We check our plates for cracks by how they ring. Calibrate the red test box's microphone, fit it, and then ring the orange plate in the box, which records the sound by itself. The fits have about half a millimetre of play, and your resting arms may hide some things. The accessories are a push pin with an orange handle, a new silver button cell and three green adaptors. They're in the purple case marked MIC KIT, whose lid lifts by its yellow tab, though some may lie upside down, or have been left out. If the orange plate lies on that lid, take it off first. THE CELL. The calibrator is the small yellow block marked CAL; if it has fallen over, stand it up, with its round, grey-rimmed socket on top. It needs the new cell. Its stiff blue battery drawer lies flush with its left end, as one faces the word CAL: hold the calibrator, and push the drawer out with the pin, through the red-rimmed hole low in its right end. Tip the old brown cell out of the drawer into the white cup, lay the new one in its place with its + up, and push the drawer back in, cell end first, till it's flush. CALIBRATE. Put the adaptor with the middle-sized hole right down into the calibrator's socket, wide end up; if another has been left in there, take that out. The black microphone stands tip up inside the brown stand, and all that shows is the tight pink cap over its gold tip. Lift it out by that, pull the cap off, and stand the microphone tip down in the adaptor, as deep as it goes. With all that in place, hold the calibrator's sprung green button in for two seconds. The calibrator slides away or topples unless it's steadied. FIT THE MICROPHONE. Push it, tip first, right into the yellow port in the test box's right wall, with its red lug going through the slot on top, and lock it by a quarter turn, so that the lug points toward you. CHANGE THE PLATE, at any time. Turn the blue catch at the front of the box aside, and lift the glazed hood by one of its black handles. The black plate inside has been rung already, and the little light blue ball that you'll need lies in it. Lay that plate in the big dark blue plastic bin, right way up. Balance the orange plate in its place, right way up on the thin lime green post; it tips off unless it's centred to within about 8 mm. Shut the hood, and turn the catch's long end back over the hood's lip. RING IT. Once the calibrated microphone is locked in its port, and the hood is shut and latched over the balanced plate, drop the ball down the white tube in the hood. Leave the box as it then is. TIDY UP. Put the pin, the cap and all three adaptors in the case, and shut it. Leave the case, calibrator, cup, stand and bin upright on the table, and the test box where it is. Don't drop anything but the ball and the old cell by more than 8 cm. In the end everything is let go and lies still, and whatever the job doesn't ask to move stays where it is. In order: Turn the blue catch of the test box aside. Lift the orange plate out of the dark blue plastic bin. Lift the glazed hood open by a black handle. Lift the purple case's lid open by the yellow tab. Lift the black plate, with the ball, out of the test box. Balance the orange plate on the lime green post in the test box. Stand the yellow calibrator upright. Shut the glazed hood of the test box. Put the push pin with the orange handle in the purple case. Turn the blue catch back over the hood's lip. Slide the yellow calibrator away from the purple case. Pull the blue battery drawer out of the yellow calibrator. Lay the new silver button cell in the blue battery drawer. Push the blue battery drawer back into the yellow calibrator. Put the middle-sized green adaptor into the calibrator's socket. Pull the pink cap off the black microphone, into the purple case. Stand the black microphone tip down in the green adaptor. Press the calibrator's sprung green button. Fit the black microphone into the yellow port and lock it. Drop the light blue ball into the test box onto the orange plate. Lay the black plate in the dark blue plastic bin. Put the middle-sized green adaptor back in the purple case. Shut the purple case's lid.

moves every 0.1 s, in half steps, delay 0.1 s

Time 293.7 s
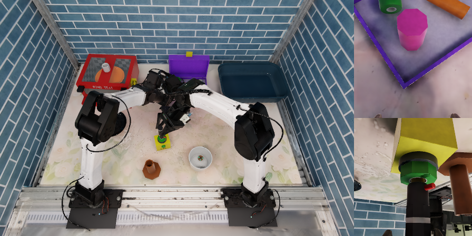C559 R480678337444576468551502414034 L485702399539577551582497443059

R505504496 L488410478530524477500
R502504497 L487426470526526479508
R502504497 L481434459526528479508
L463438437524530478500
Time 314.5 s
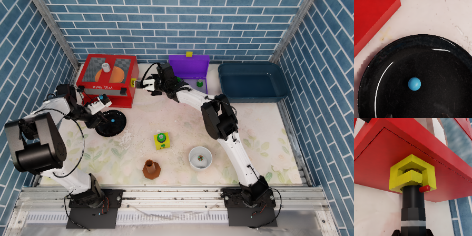C559 R457689412426545550505429571020 L414697363542585532560501420040

R502504501
R494504501 L510516507
R487508501 L521532512
R488506500 L518532509
R487506501 L522542507
R490506501 L517542507
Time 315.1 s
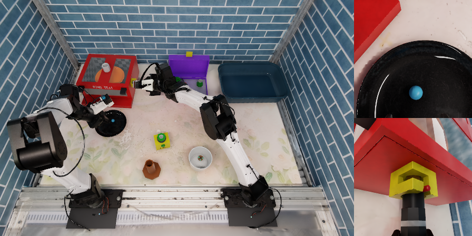C559 R455690412426545550505429570020 L416699365542585533559502419040

R489506502 L516542508
R492506502 L516540505
R494504501 L511536505
R494504501 L508532506
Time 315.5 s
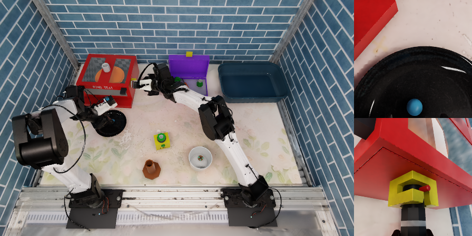C559 R453689412426545550505429571020 L419704367542584533559502419040

R492504502 L508532503
R492502502 L507528500
R492502502 L503528499
R492504502 L497526501
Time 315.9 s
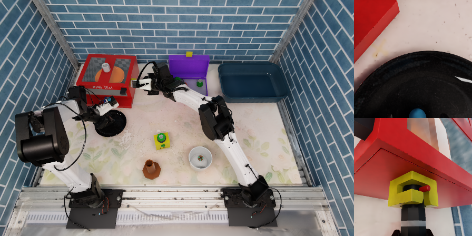C559 R453689412426547549504431572020 L419706368542584534559503420040

R492504502 L497524498
R492504502 L498520496
R492502502 L499514497
R492502502 L499514497
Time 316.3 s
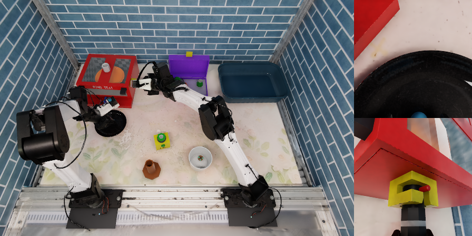C559 R453689412426547549504431572020 L419707368542584533559502420040

R492502502 L498514496
R492502502 L498514496
R492502502 L499512494
R492502502 L501508496
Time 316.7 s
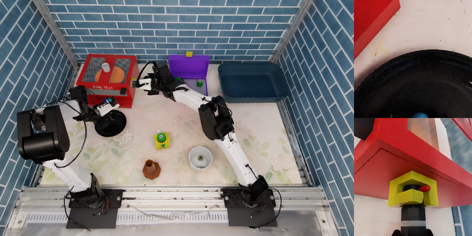C559 R453689412426547549504431572020 L419708368542585533560502420040

R492502502 L501506496
R492504502 L501504496
R492502502 L501504498
R492502502
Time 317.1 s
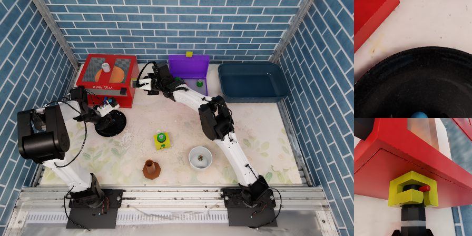C559 R453689412426547549504431572020 L419709368541585532560501420040

R492502502
R492502502
R492502502
R492496502521500502490 L500498500501500498469
R494492501538502501490 L500498500501500498469
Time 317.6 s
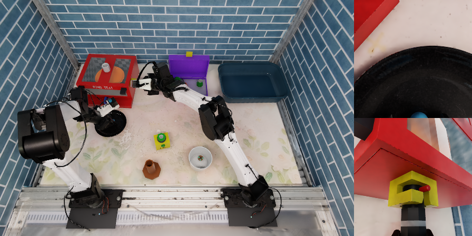C559 R453689412426547549504430572020 L419709368541585532560501420025

R496488502553502499490 L501500498501500498484
R496482502563504499490 L501500498501500498495
R496486502565506495490 L501498498501500498495
R496488502564506494490 L501498498500500500495
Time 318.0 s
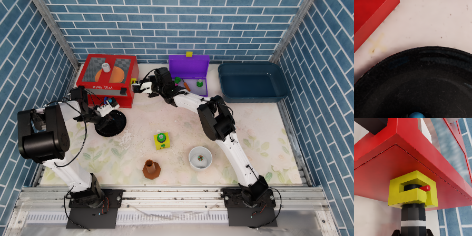C559 R453689412425533557504416554020 L419709368541585533560501420015

R496496499563508491490 L501500498500500500505
R496506499563508491490 L501498498
R496506499563506491490 L488474492
R497506501564506494490 L477450487503500499500
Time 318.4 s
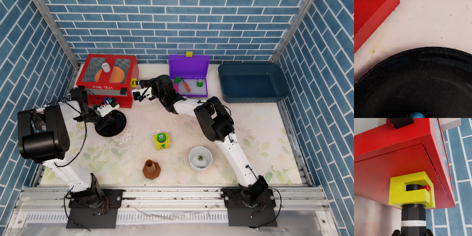C559 R453689412425518564502404529020 L419709368541585533560501420015

R496502502564508494490 L474426485
R496496502563510496490 L472404488507502500500
R494498501547510495490 L488394497507504500500
R494498501528508494490 L503398492501506498500
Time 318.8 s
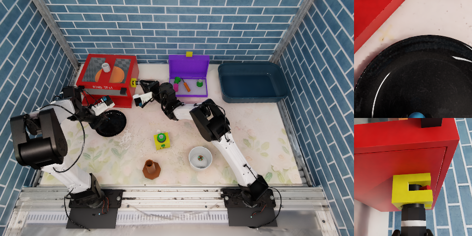C559 R453689412426498567503400500020 L414699366540585534562502422015

R496500502514508493528 L508428491498506499500
R494500501506506492528 L508454491498506499500
R494502501503504492523 L507474490
R500508500500502493500 L503476495
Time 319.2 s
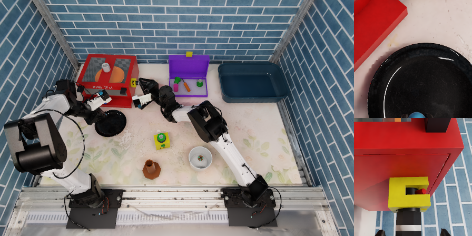C559 R452688412427494568502400494046 L415693364541586532562499422015

R505510503499502494500 L502476501504504501500
R507506504 L502474504507504500500
R505494503486500500500 L503476507507504500500
R503486499470500502500 L500480507507504500500
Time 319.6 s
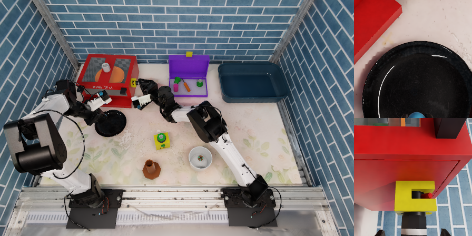C559 R452690412428497569500400495046 L415692364541585531561500421015

R501480498458498506500 L501490506
R501462498453498510500
R503458499450498510500
R501454498449498512500
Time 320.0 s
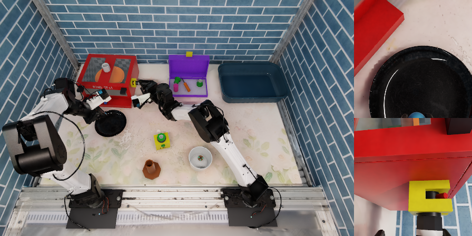C559 R452692412428512568499401516046 L415690365542585533560501420015

R500454500446498512500
R502454501446498512500
R506456499446498512500
R507456497446496512500
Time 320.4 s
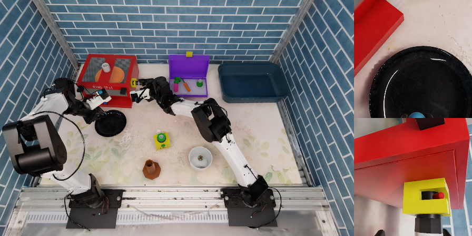C559 R452693413429528565501409540046 L415690365542585533560501420015

R504468491445496511500
R500480486443496510500
R497482483456496509500
R498490482470496506500
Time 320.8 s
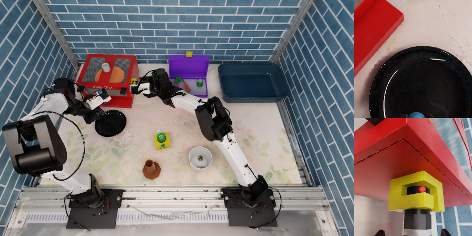C559 R452691414428539558503419558046 L415690365542585533560501420015

R501500484480496506460
R502500487485496505460
R499492490491496506475
R498496489491496503482
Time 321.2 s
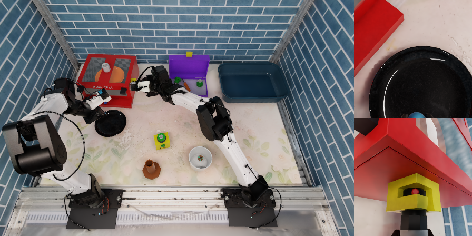C559 R452691413428542555504423564020 L415690365542585533560501420015

R499496490493496503481
R498496489493496503481
R498490489512496500490
R498486489529496500490
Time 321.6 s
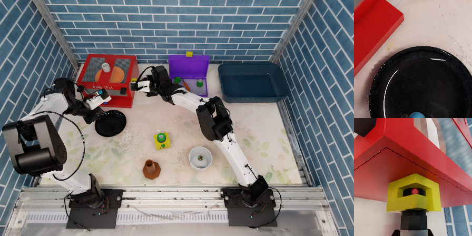C559 R452691413428542555505424565020 L415690365542585533560501420015

R496484488542496499490
R498482492549498494490
R498488492552498491490
R499492490554498490490
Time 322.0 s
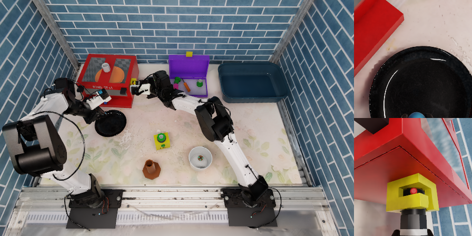C559 R452690413428529562507413548020 L415690365542585533560501420015

R498500489553498489490
R498508489547498490490
R497512491542496491490
R497512491546496492490
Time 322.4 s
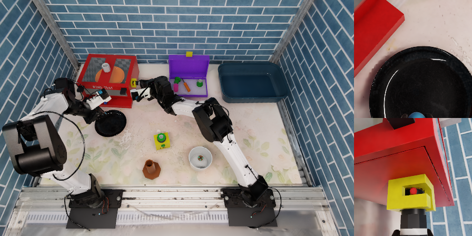C559 R453689413429519568503405530020 L415690365542585533560501420015

R497512491550498493490
R498508492552498494490
R501502496551500495490
R501498498550500497490
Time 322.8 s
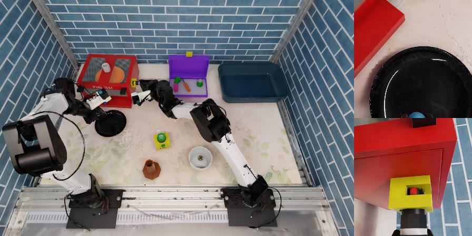C559 R453689413428509569501401514020 L415690365542585533560501420015

R502500497537502498490
R502500497527502499490
R501502496519502500540
R502502497516502501540
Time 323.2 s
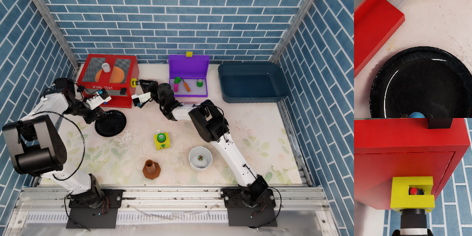C559 R452689413427502569499400501028 L415690365542585533560501420015

R501504498516502501540
R504510501513504502521
R506512502509506501516
R505506503506506502506
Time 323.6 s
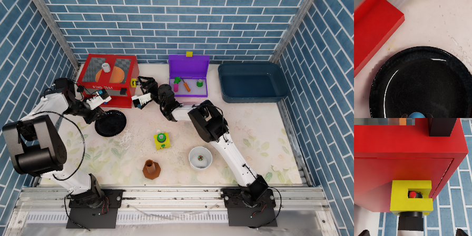C559 R452690412426498568499400497077 L415690365542585533560501420015

R503494502505504503500
R502488504503504502500
R501492503
hold
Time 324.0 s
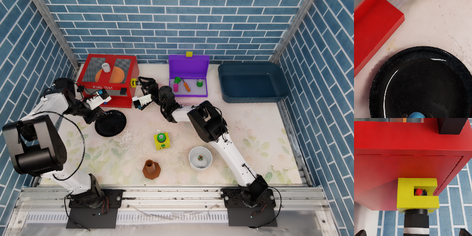C559 R453689413427496569500400494078 L415690365542585533560501420015

hold
hold
hold
hold
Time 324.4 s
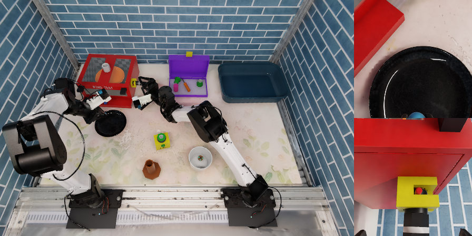C559 R453689413428496569500400494078 L415690365542585533560501420015

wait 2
R508490491502500501500 L497480522500490500500
R516484479 L495458544503480499500
R522476474503500502500 L489442560506474502500
R524458470506500506500 L488434573508470503500
R523438472509500508500 L485438577506468502500
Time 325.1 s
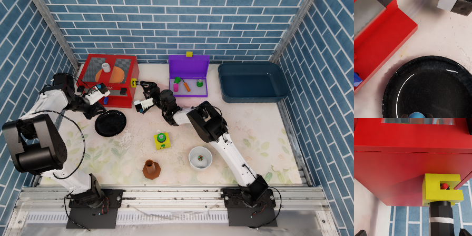C559 R455695410428501569497400498078 L415685370540584537565502424015

R523438472511500509500 L484446576506468502500
R523438472511500509500 L482448579508466498500
R524438470511500509500 L481446583511464498500
R523438469511500509500 L479444587514464497500
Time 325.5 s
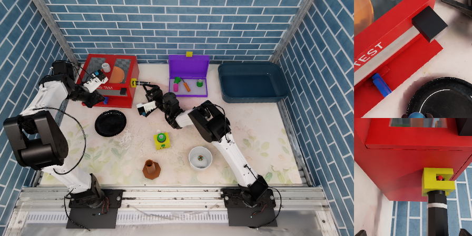C559 R459695405428501569497400498078 L413678382535582545576503435015

R523438469511500509500 L479444594517462497500
R525438469512500510500 L479444597518462495500
R523438472512500510500 L480450592518464495500
R506428466502502501500 L479452597520464494500
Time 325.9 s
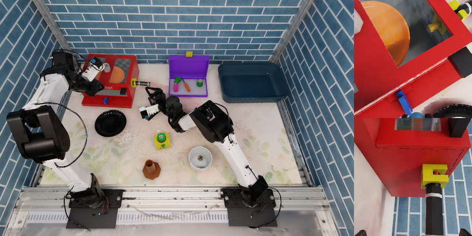C559 R463695400428501569497400498078 L412672395530578555585503448015

R490418457492504494500 L479454601522462493500
R479414455487504491500 L479456597522466493500
R476426453483504489500 L477450597525466490500
R484462458479506484500 L474448591525466490500
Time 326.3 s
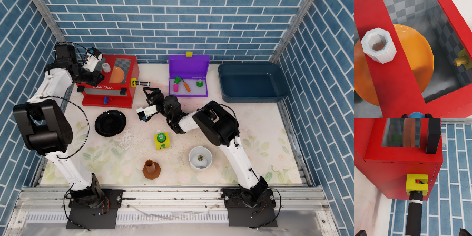C559 R458684393428506569493400501078 L410671407526574563592501461015

R494498465474508481500 L474446586527468492500
R502510475477508485500 L480448571523474494500
R503514478480508487500 L486456551518482498500
R503508481483508489500 L489460536516488501500
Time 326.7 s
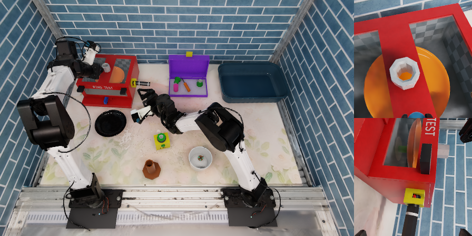C559 R456686388430518569485402511078 L408668414522569569596498471015

R502500479486506493500 L490464527515492503500
R499488480489504495500 L492468523512494503500
R498478484491504499500 L491470521512494503500
R499472487493504500500 L491470521511494505500
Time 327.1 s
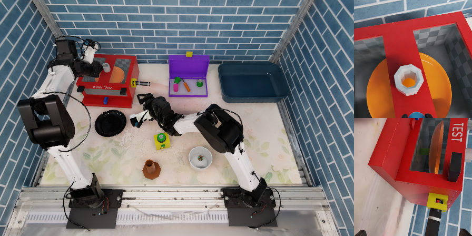C559 R455693384434530569477405520078 L408667416522567571596498473015

R498470489494504501500 L493472517511494505500
R497466491496504502500 L496478514508496503500
R494460494 L498490506
R497454498500502507500 L499496502
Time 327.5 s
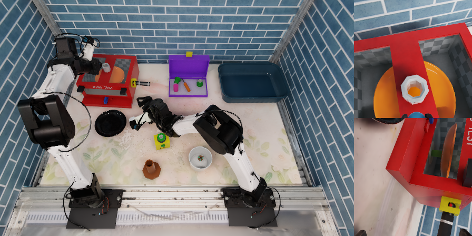C559 R455696382436536568473407524078 L407664418519564574597501475015

R496448502502502508500
R497446505503502509500
R497444505503502509500
R497444505503500509500
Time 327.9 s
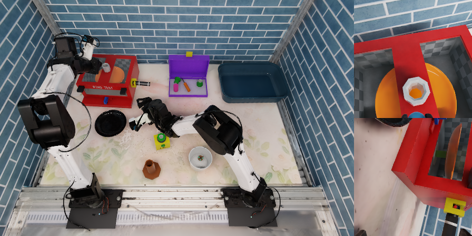C559 R455697382437537568472407525078 L407664418518564575597501475015

R498444503503500509500
R497448505505500511500
R498464503503500509500
R499488502
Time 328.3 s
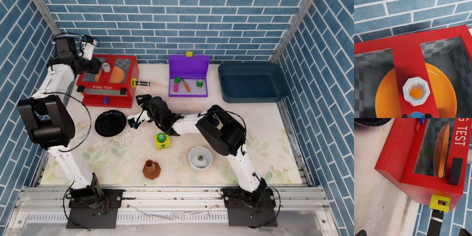C559 R455689382436533569476406523078 L407664418518564575597501475015

R500504500
R502506501
R502506501
R500506500
R498508499
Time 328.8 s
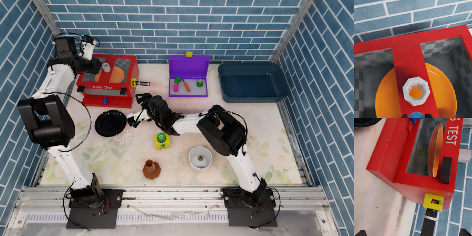C559 R454689382436533569477405523078 L407664418518564575597501475015

R499508497
R501510498
R501510498
R501512498
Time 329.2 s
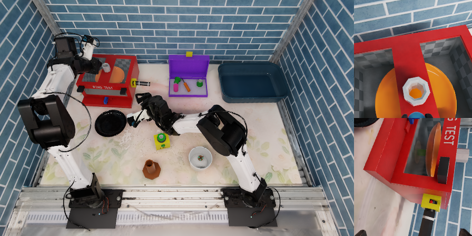C559 R454688382435532569478405523078 L407664418518564575597501475015

R501512498
R489506488493500496480 L505512515
R479502477490502493480 L509524530
R467498464484504492469 L512534544
R456488454481506492479 L513536549
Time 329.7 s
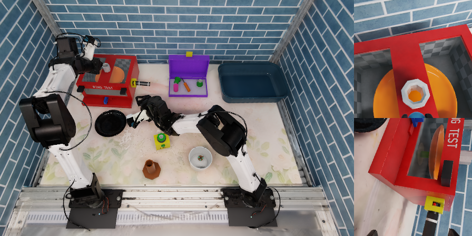C559 R452689380435535568476406526049 L408667421520565573597500474015

R451488444478510490473 L506526538
R454494439476514486483 L498514528
R475500455480514487491 L495500518506498502500
R481518452479516484500 L493498514506498502500
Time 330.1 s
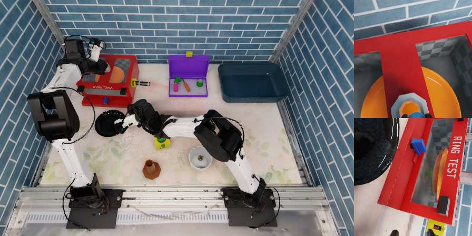C559 R441686369436543564474410535022 L410672425520565573596499474015

R486536448478518478500 L493500510
R481542442478520476500 L493500510
R485540457483516479500 L494502508
R489562447484514477500 L494502508
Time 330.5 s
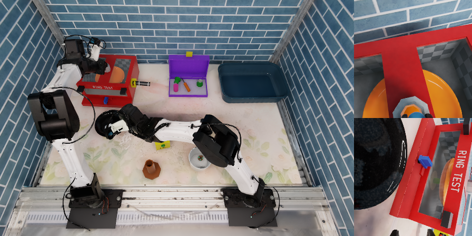C559 R435685360441550563473414543022 L410671425520565574596500474015

R499576447484516473500 L494502506
R498576446486518474500 L495500504
R500560457488516478500 L496498502
R500548460493514481500 L496498502
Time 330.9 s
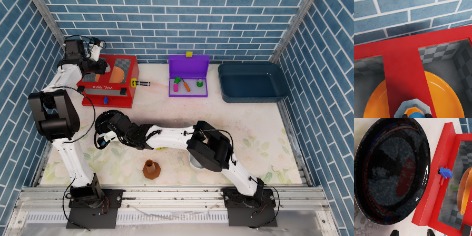C559 R432693351448559562468420550022 L410672426520564574597500474015

R505540470497512483500
R507538476498512484500
R507538478498510484500
R506534480497510486500
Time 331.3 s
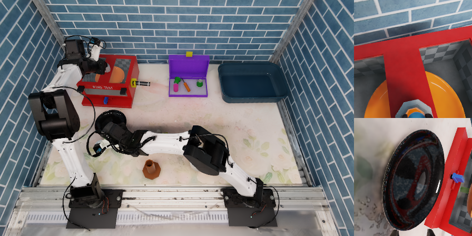C559 R431695346452562562467422553022 L410672426519564574597501474015

R508532484499508487500
R507530486499508487500
R508530488500508488500
R504530486500506488500
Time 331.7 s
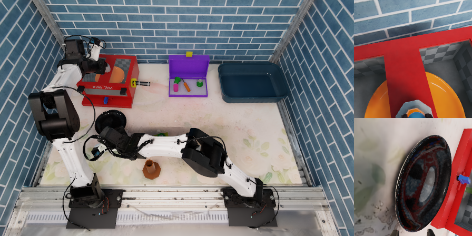C559 R430696343454563562467423554022 L410672426519564574597501474015

R508528488500506488500
R507524493500506488500
R508522498500506488500
R509520501501504491500
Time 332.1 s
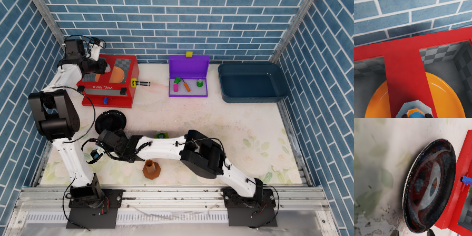C559 R430697342456564562467423555022 L410672426519564574597501474015

R511522502502504489500
R511524502502504489500
R509522501501502491500
R506516499500502493500
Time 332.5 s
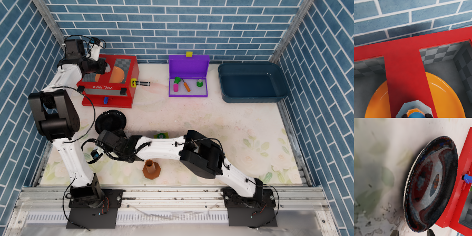C559 R431699342458565563465424555022 L410672426519564574597501474015

R503504499
R498496499
R497494501
R497496501
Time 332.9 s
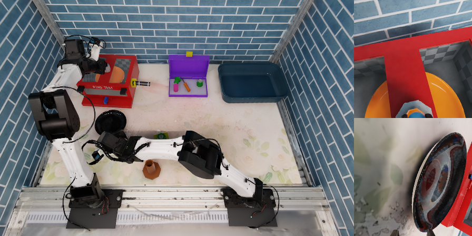C559 R431700342460566564464425555022 L410672426519564574597501474015

hold
hold
hold
hold
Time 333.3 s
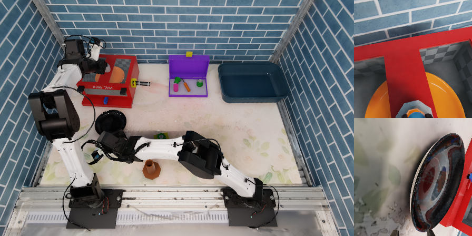C559 R431700342460566564464425555022 L410672426519564574597501474015

hold
R496512517 L501500498500500500516
R493524532 L501500498500500500516
R489530538 L501500498500500500510
R489532538
